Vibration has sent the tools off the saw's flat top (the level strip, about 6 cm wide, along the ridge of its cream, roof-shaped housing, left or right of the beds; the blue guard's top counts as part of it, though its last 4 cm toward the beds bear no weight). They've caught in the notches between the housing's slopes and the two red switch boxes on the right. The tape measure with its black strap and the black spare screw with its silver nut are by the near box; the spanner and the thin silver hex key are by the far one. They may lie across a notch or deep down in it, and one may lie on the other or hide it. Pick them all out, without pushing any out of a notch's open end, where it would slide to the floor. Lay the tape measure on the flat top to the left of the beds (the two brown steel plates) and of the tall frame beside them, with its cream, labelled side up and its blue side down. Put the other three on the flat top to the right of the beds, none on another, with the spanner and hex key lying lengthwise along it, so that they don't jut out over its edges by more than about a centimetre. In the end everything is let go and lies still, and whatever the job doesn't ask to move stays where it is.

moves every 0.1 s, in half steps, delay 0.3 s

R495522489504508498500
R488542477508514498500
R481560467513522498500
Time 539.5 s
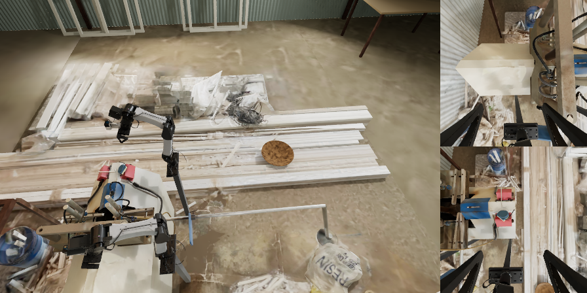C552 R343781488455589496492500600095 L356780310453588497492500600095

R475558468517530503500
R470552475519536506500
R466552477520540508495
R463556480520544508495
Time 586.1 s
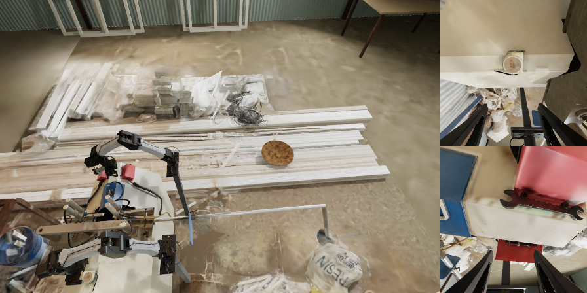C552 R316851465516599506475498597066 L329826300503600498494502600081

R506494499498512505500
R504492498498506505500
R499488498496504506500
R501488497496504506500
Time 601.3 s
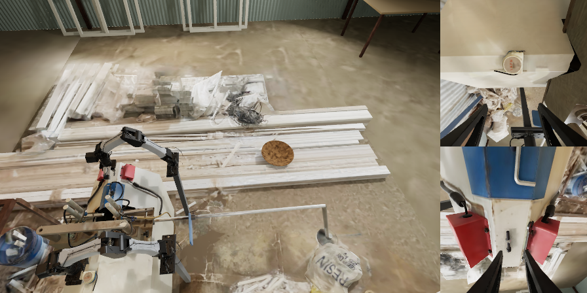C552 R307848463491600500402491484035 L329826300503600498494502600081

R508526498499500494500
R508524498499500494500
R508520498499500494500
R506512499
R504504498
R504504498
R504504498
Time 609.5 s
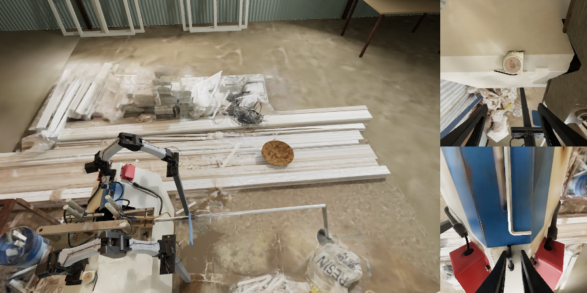C552 R309855449494600496400494495023 L329826300503600498494502600081

R484444548473536482509
R494464546471536479507
R499476538470534475500
R501482533470534475500
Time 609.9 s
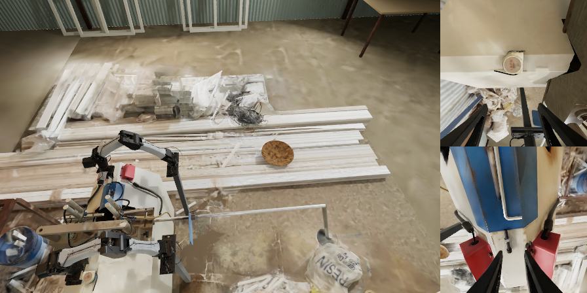C552 R305847454497599486400498508039 L329826300503600498494502600081

R496478531469536478500
R494476532468536480500
R492476533467536479500
R489476532467536479500
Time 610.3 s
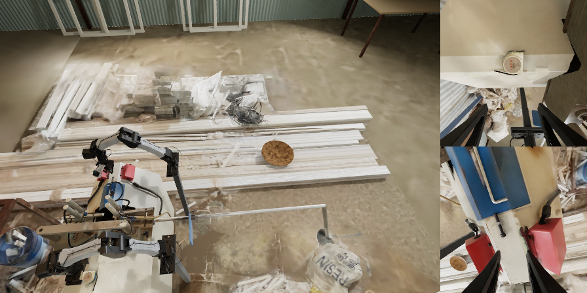C552 R303847461504596473404511525041 L329826300503600498494502600081

R489478532467536479500
R495478530467536479500
R495476530465538479500
R491474531465538479500
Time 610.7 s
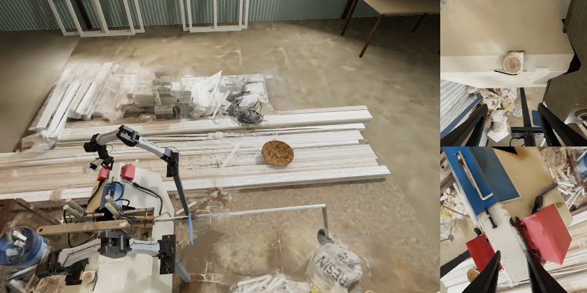C552 R300847469505591458412524541041 L329826300503600498494502600081

R489472532465538479500
R487472533465536479500
R491472531465536479500
R489490519471528483500
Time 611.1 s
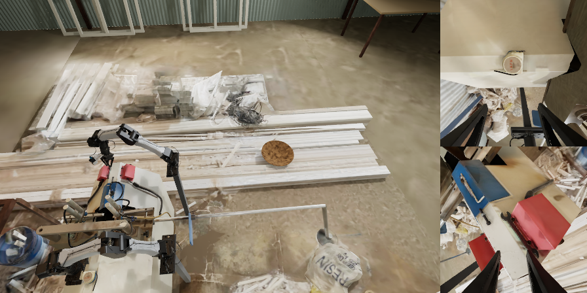C552 R298847476503583445424538553041 L329826300503600498494502600081

R493502508478520487500
R493508499484512490500
R492508493488508495500
R488502495493504499500
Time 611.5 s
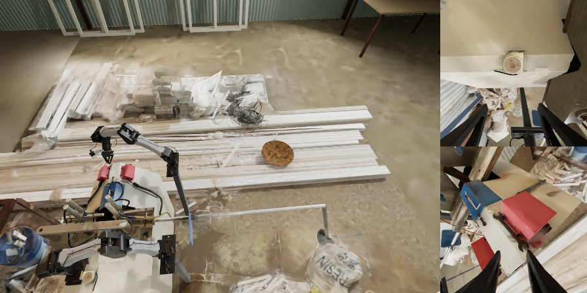C552 R295849482500575434437551558041 L329826300503600498494502600081

R487498497
R486498498
R487500497
R486500498
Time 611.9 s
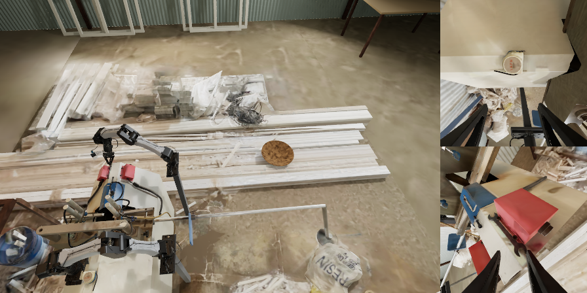C552 R295853481501573432440555558041 L329826300503600498494502600081

R486500498
R487494497
R489488496
R489484496
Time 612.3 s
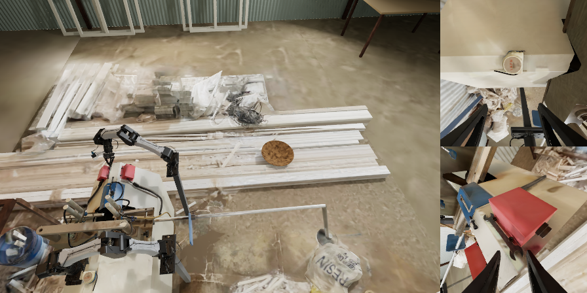C552 R295856481501573432441555558041 L329826300503600498494502600081

R489482496
R489482496
R491482496
R494482496
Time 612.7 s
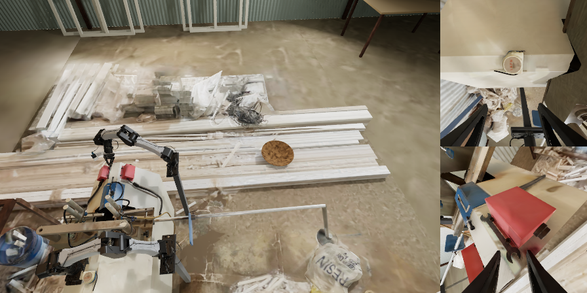C552 R294857481501573432441555558041 L329826300503600498494502600081

R494484496
R494484496
R494484496
R494484496
R494484496
R496486496
R498490496
R503494496
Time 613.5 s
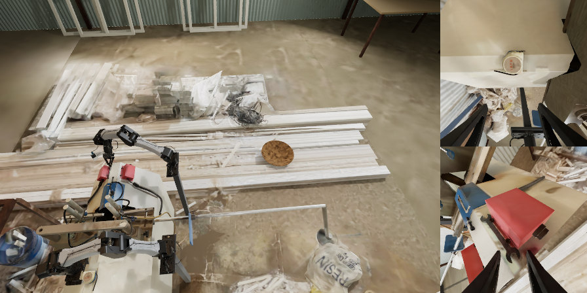C552 R293856481500573432440554558041 L329826300503600498494502600081

R503494496
R505496497
R505496497
R505496497
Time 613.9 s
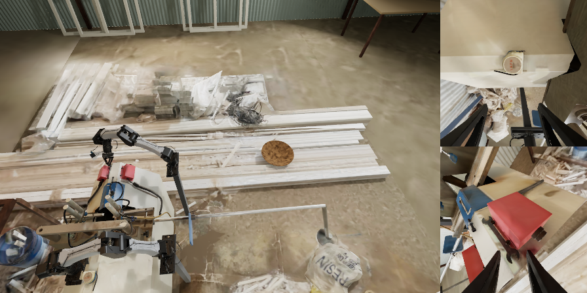C552 R293855481499573431439554558041 L329826300503600498494502600081

R505496497
R505496497
R505496497
R505496497
R505496497
R505496497
R504496498
R504496498
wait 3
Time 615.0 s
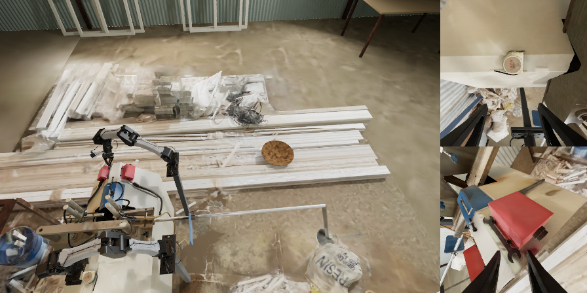C552 R293855481499572431440555558041 L329826300503600498494502600081

R506506499
R511512499
R512514501
R504506504
R506504508504498504500
R512506510506498504500
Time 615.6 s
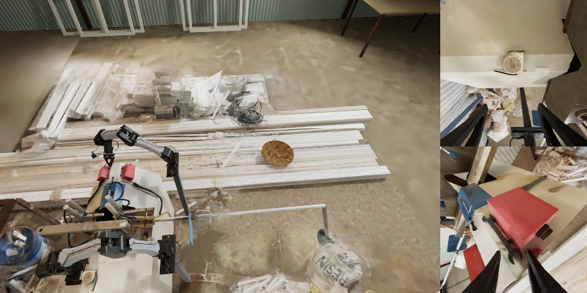C552 R295858480501571429441558557041 L329826300503600498494502600081

R513510512508498503500
R513508512510498502500
R511506513509498500500
R509506513511496499500
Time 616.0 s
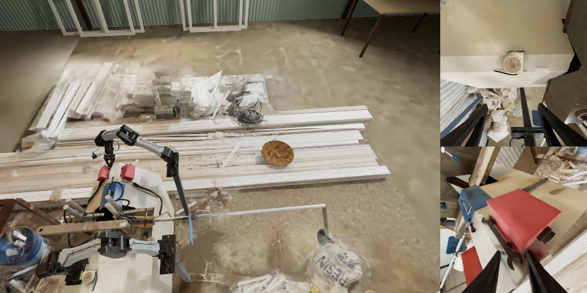C552 R295858479499569428440557556042 L329826300503600498494502600081

R509504513511496499500
R509504513511496499494
R509504513511496499494
R507504514511496499488
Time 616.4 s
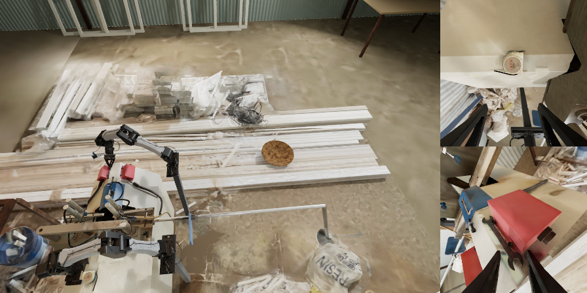C552 R295858479498569428440557556042 L329826300503600498494502600081

R506506517513496498488
R507506514512496501488
R510506511509496500488
R509506509508496498488
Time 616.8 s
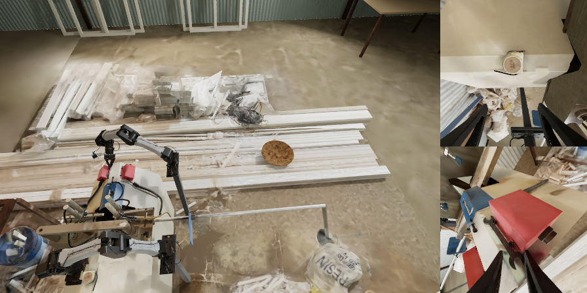C552 R295857480498569428440557556027 L329826300503600498494502600081

R511506508508496498488
R511504508508496498494
R511506508508496498494
R510506506508496498494
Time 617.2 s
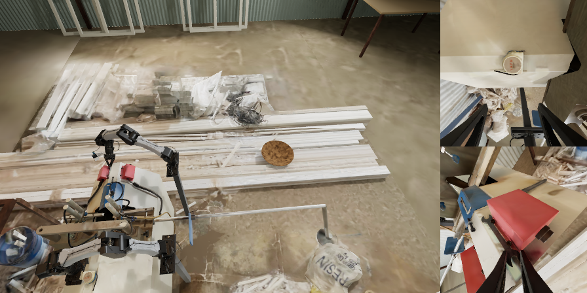C552 R295858480498570428440556557022 L329826300503600498494502600081

R511506508508496498504
R511504508508498498500
R511506508508498498500
R511506508508498498500
R511506508508496498500
R511506508507496496500
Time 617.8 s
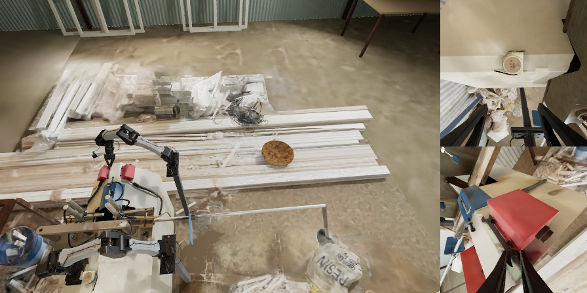C552 R295858480498570428440556557022 L329826300503600498494502600081

R511506508507496496500
R511506508507496496500
R511506508507496496500
R511504508508496498500
R510506506507498496500
R510504506505498497500
R510504506505498497500
R510504506505498497500
R510504506505498497500
R510504506505498497500
R509478504506498499500
R510452502505498502500
R515444504504498516500
R520440504500498531500
R514448506496500547500
R501460511493500557500
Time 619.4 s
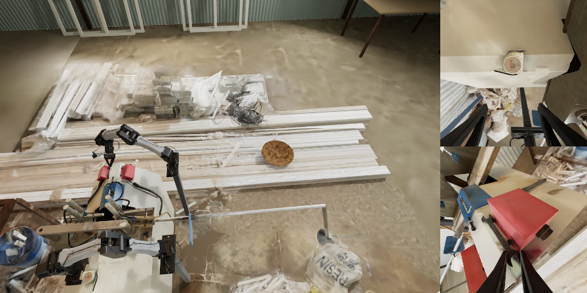C552 R296856480499571430439555557022 L329826300503600498494502600081

R485466514491502567500
R470460515488502575500
R466454513489502581500
R463448512488500584500
